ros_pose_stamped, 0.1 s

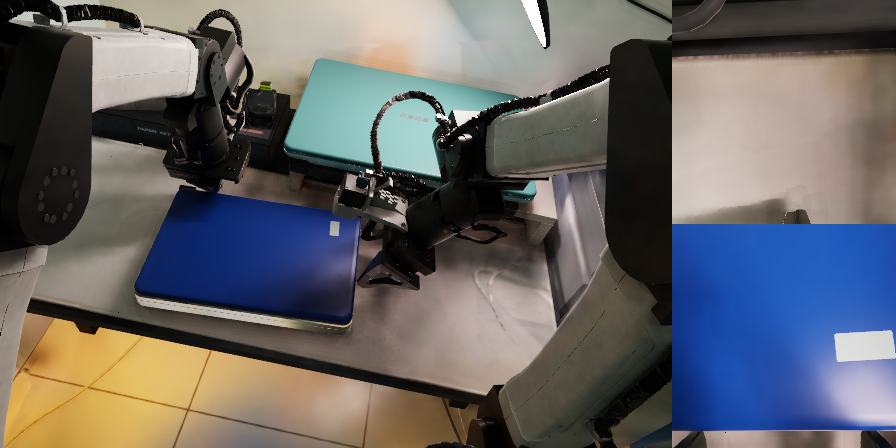R 290 -170 35, 18 55 -81, 95 -31 -1, 76. L 451 20 24, 20 -9 -98, -38 -93 0, 0. Camera -64 5 538, 62 -22 -75, -20 -97 11
right_pose: {position: {x: 0.2901, y: -0.1697, z: 0.0352}, orientation: {x: -0.771, y: -0.559, z: -0.245, w: 0.181}}
right_gripper: {position: 0.0758}
left_pose: {position: {x: 0.4509, y: 0.0203, z: 0.0239}, orientation: {x: 0.975, y: -0.190, z: 0.108, w: 0.023}}
left_gripper: {position: 0.0000}

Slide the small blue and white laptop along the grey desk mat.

right_pose: {position: {x: 0.2865, y: -0.1417, z: 0.0387}, orientation: {x: -0.744, y: -0.582, z: -0.241, w: 0.221}}
right_gripper: {position: 0.0760}
left_pose: {position: {x: 0.4093, y: 0.0440, z: 0.0228}, orientation: {x: 0.984, y: -0.176, z: 0.038, w: 0.011}}
